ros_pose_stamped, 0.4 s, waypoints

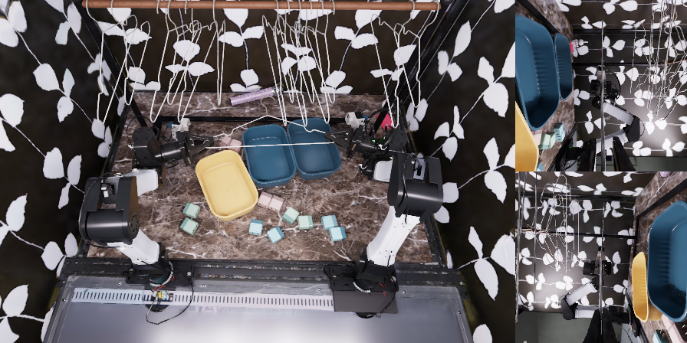R 388 -200 209, 26 96 3, 3 2 -100, 3. L 348 167 218, 35 -94 -3, 0 -3 100, 15. Camera -170 9 961, 49 1 -87, 3 -100 0
right_pose: {position: {x: 0.3885, y: -0.2004, z: 0.2087}, orientation: {x: -0.691, y: 0.086, z: -0.101, w: 0.710}}
right_gripper: {position: 0.0033}
left_pose: {position: {x: 0.3476, y: 0.1672, z: 0.2180}, orientation: {x: 0.706, y: 0.124, z: 0.128, w: 0.685}}
left_gripper: {position: 0.0153}

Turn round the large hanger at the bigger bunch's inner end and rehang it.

right_pose: {position: {x: 0.3884, y: -0.2003, z: 0.2085}, orientation: {x: -0.691, y: 0.086, z: -0.101, w: 0.710}}
right_gripper: {position: 0.0187}
left_gripper: {position: 0.0000}
